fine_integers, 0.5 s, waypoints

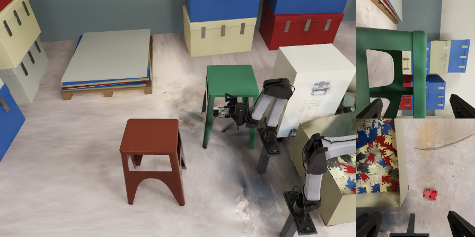R 274 -265 594, 46 1 -89, -2 -100 -2, 92. L -224 422 446, -22 97 -1, -3 0 100, 92. Camera -546 -797 1469, 2 73 -68, 100 -7 -4
27441,-26483,59424,-30369,353,-7481,9200,-22373,42183,44598,2711,-21223,-21056,9200

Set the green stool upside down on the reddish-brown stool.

27439,-26482,59425,-30369,352,-7481,9200,-24631,47258,44914,3188,-20946,-20751,9200
